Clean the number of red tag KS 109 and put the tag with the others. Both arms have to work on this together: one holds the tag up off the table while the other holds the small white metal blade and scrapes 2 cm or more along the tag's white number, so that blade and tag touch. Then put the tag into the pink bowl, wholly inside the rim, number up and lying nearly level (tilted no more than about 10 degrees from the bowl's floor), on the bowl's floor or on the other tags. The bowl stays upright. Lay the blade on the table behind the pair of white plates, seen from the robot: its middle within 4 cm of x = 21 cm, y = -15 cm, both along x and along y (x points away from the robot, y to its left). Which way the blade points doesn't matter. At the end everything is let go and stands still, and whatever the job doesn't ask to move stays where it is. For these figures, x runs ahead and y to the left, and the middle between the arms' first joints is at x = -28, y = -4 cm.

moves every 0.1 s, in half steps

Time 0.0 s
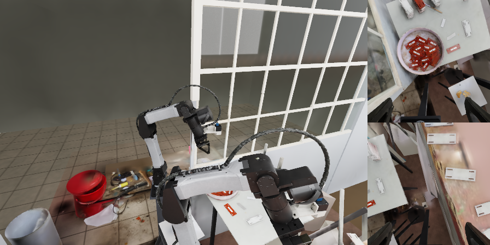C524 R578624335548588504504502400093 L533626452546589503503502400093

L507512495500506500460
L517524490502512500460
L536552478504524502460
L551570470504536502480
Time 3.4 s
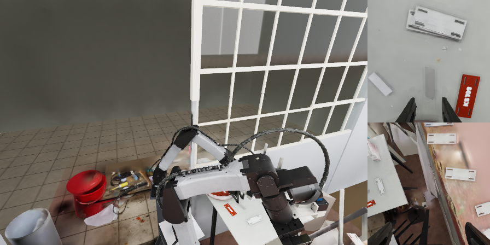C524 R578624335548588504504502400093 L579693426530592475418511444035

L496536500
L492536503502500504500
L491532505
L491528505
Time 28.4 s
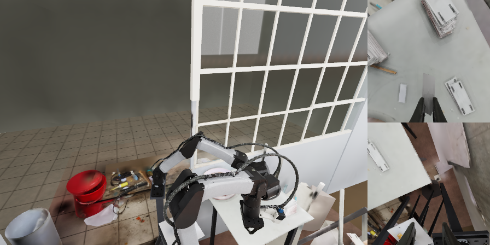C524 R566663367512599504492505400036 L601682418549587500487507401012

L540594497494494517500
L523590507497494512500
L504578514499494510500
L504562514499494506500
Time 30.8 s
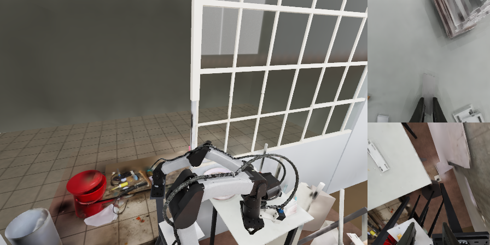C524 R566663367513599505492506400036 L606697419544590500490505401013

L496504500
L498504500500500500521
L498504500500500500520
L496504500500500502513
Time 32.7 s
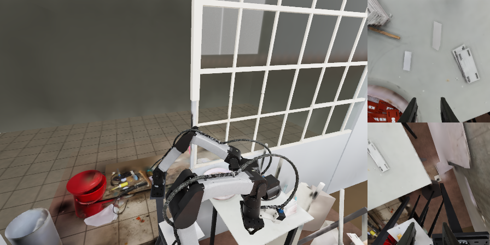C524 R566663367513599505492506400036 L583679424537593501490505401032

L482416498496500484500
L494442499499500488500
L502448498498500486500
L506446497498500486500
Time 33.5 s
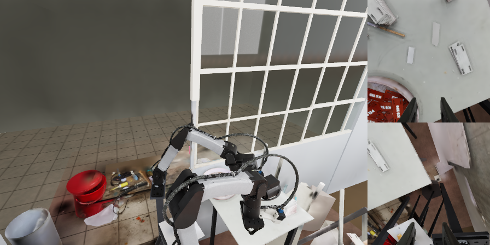C524 R566663367513599505492506400036 L581673424540592501490505401032

L510470497499500490500
L510488497
L508496497
L508498497
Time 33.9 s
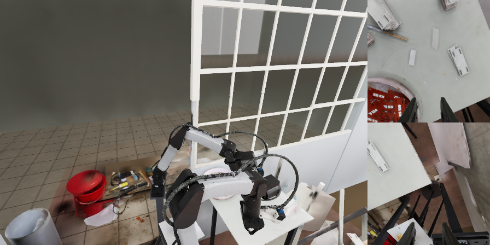C524 R566663367513599505492506400036 L581670424543590501490505401032

L506498497
L504500500
hold
L500506500
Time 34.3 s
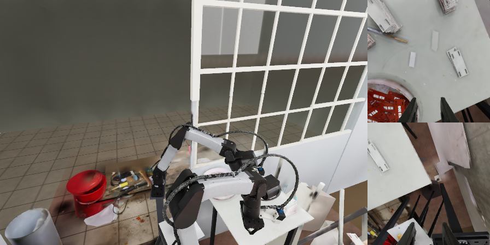C524 R566663367513599505492506400036 L582669424544590500490505401032

L500506500
L500506500
L500506500
L500506500
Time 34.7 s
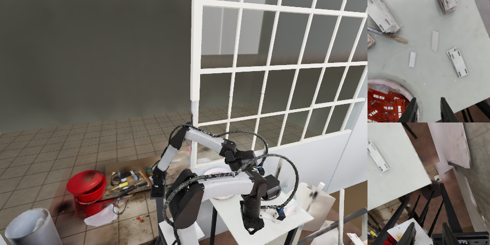C524 R566663367513599505492506400036 L582669424544590500490505401032

L500506500
L500504500
L500504500
L500504500
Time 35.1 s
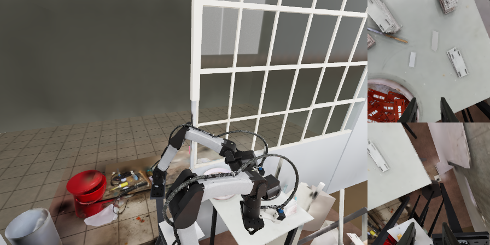C524 R566663367513599505492506400036 L582669424544590500490505401032

L498504500
L498506500
L498506500
L498506500
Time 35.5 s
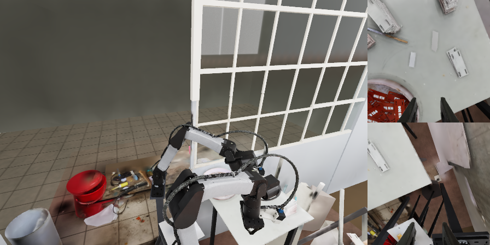C524 R566663367513599505492506400036 L582669424544590500490505401032

L498506500
L498506500
L498506500
L498504500
done
